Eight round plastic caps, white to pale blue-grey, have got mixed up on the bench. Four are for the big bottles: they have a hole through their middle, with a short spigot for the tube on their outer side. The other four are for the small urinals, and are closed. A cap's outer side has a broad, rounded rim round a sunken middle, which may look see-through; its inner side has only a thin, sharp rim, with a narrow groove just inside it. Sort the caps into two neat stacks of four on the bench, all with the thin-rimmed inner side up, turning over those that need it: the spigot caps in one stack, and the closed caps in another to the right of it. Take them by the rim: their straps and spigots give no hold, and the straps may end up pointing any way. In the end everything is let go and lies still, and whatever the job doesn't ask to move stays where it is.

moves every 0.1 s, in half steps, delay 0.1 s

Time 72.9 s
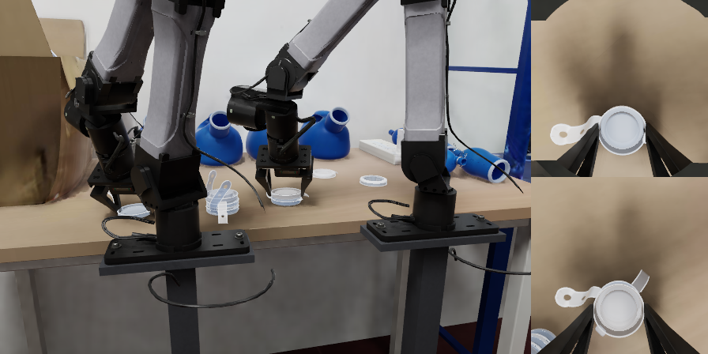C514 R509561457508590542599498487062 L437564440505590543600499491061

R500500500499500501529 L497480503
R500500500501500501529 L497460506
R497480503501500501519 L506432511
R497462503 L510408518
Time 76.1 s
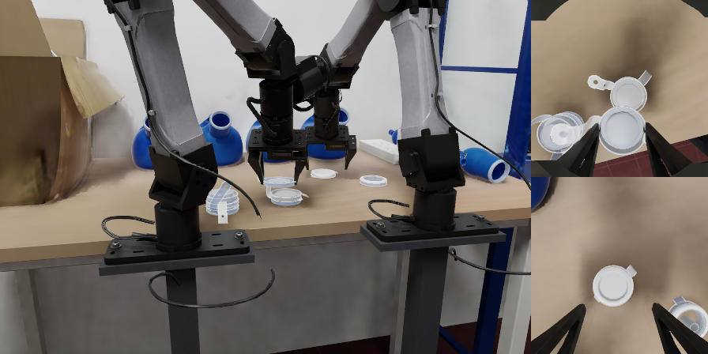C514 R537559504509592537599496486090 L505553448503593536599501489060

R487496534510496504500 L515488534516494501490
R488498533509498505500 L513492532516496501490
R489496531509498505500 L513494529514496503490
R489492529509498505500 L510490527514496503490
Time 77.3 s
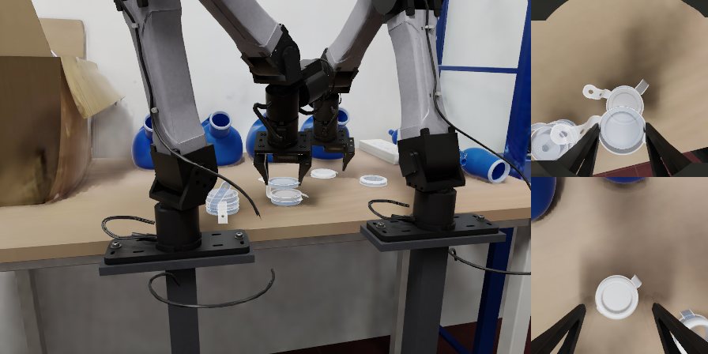C514 R536560508507591540599498487090 L507554451502591541600502491060

L504492507
hold
hold
hold
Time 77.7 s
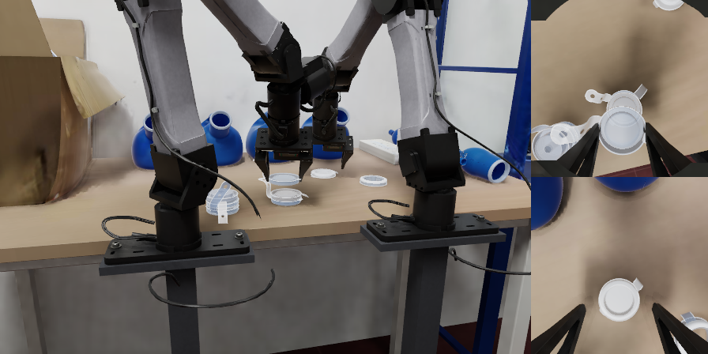C514 R536559509507591542599499487090 L508553453502590543600502492060

R500514500 L506512514
R500526503 L512524528
R500530503 L512532528
R501526499 L509530522
R503516497 L505518515
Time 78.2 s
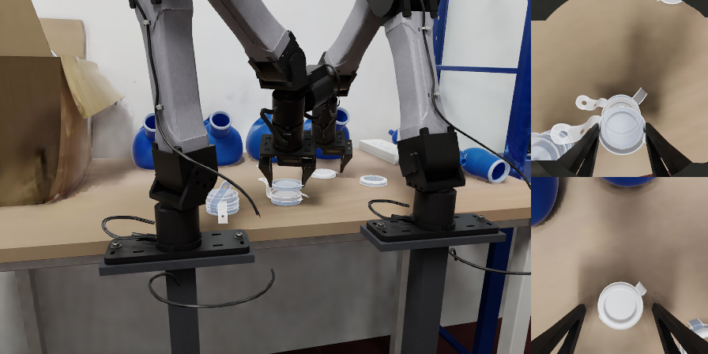C514 R535562510507591542599499487090 L510557455501591542600503492060

R504512493 L499514510
R504512490 L494514503
R505514489 L490514499
R507514487 L487514496
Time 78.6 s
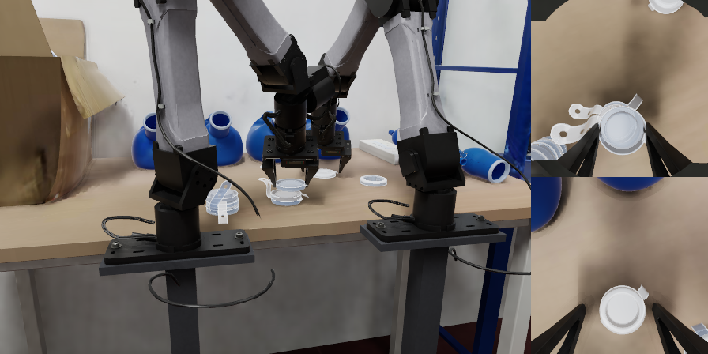C514 R535562511506590543599500487090 L512557457503590544600501492060

R507514487 L486516495
R507512487 L486516495496502504490
R505510489 L487516493494502503490
R503506494499500499460 L491514492494502503490
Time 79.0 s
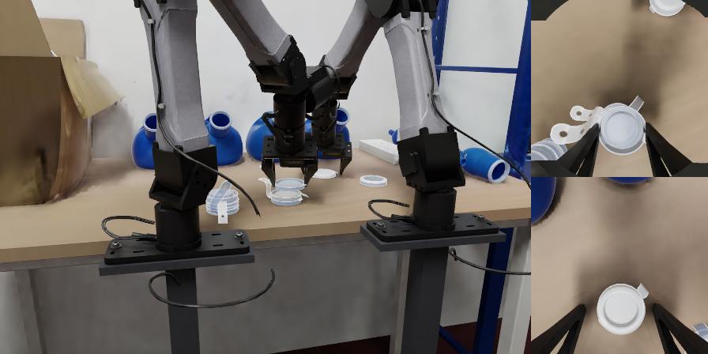C514 R535563510506591542599499487090 L511557458503589545600501492060

R503502497500500500460 L494510492
R501500499500500500480 L498506493
R501500499500500500490 L500504494
R501500499500500500490
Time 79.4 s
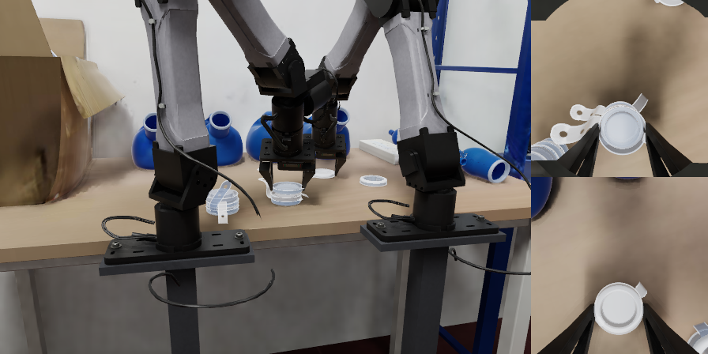C514 R536564510506591542599499487062 L510559457502590543600502491060

R501500499499500499490
hold
hold
R501480501 L500500500500500500530
R500460506 L500498500500500500530
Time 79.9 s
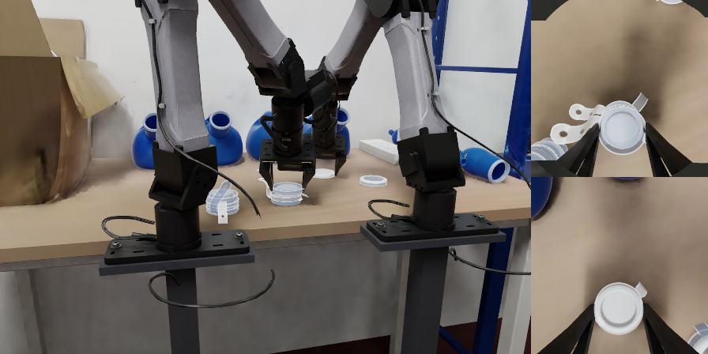C514 R536564510506591542599499487062 L510559457502590543600502491065

R493428504 L501478501500500500519
R486398506 L504458504
R476398499500504508490 L504430510
R474406486496508516490 L506402517
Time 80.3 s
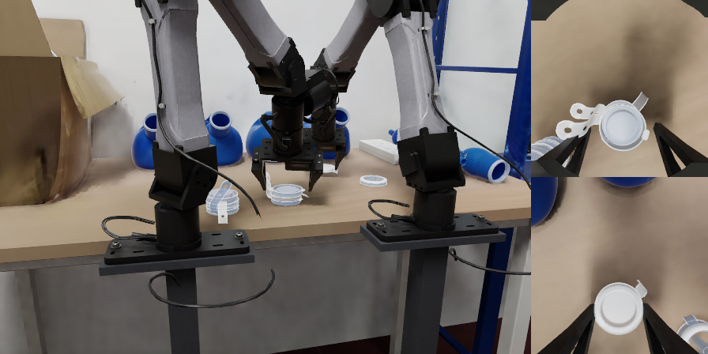C514 R535559510507592539599498487062 L510558457502591542600502491089

R474434481493508516490 L503410514
R468446472485512524490 L489428509501498490500
R461446468479518533490 L477450503498498484500
R454438467475522540490 L473454508498494470500
